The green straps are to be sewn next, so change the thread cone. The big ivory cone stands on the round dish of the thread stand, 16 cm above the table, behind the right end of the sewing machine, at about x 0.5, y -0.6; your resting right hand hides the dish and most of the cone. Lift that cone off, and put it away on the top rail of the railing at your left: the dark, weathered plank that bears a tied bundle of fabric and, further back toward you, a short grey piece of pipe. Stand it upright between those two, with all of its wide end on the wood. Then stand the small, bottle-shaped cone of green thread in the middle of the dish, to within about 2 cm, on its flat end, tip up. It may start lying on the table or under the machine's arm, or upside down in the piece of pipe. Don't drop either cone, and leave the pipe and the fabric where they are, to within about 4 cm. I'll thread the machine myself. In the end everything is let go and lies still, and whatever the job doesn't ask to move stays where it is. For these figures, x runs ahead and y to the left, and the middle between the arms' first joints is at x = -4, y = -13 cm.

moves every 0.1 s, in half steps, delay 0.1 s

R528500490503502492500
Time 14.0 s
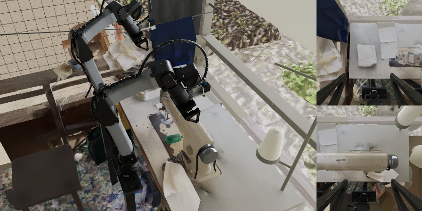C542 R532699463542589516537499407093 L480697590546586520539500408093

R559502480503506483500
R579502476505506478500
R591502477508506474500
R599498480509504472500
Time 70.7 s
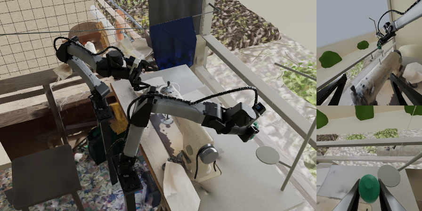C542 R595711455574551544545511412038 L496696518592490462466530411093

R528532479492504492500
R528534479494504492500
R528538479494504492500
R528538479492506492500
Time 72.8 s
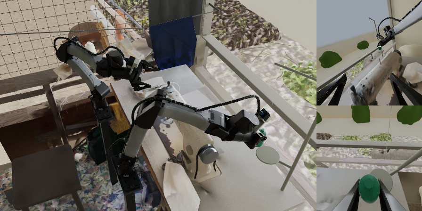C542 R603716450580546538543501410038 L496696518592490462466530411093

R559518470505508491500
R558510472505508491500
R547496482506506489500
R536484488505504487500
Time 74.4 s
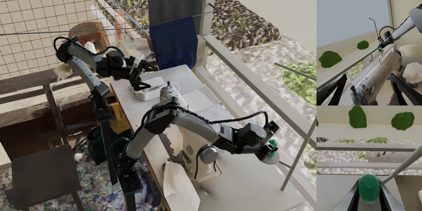C542 R614724444585539535539499408038 L496696518592490462466530411093

R501512502504502505500
R501512502
R500512500
R500510500
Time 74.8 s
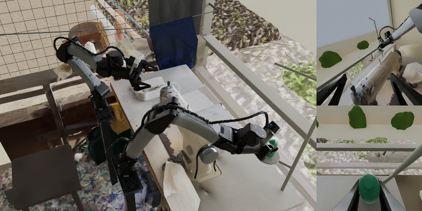C542 R614724444585539535538500408038 L496696518592490462466530411093

R498510501
R498510501
R498510501
R498510501
R498510501
R498510501500500504532
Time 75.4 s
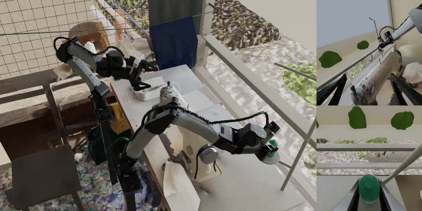C542 R614724444585539535538500407038 L496696518592490462466530411093

R497510499500500504532
R499504498501500502519
R500484500
R501474502499498492500
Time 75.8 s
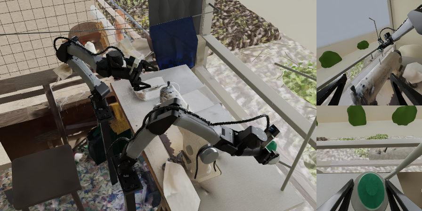C542 R614729444583543535537503407068 L496696518592490462466530411093

R501474502499498492500
R474456490499498492500
R447438480499498492500
R422414473499498492524
R412390474498498490524
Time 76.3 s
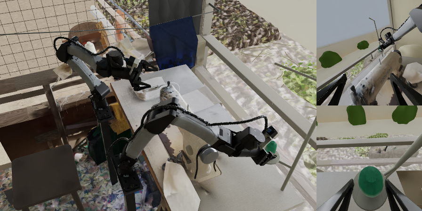C542 R610728442583544534536504407074 L496696518592490462466530411093

R410386485498496490513
R411402498498494495500
R437444506499492498500
R462480508499492503500
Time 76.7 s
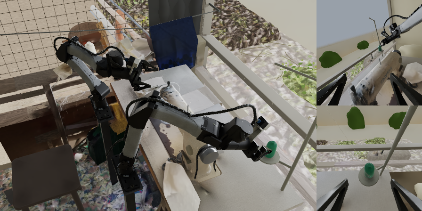C542 R598710438586538533535501406092 L496696518592490462466530411093

R480504509500494504500
R485510506501494506500
R487504506
R490498507
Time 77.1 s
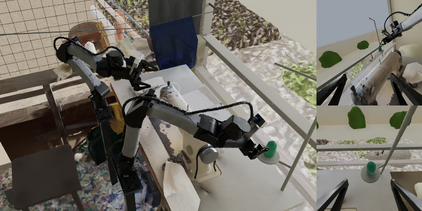C542 R595710438585540534536502407092 L496696518592490462466530411093

R493496503
R495494502
R496492502
R498492501
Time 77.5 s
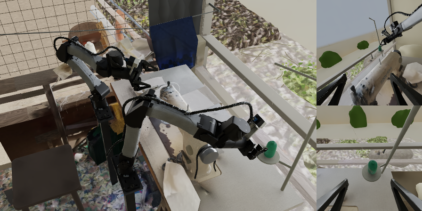C542 R594710439584541536538502408092 L496696518592490462466530411093

R498492501
R498492501
R500494500
R500496500
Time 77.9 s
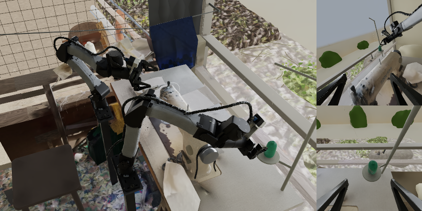C542 R594710439584540536538502408092 L496696518592490462466530411093

hold
hold
hold
hold
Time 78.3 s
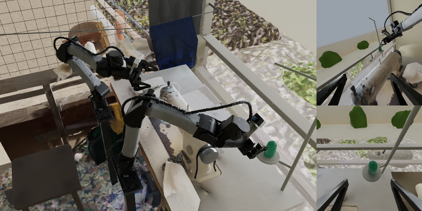C542 R594709439584540536538502408092 L496696518592490462466530411093

hold
hold
hold
hold
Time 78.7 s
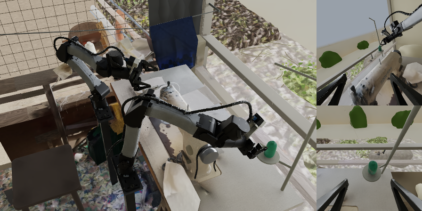C542 R594709439584540536538502408092 L496696518592490462466530411093

hold
hold
hold
hold
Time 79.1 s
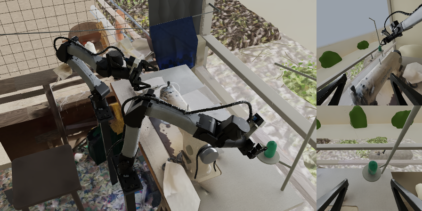C542 R594709439584540536538502408092 L496696518592490462466530411093

done
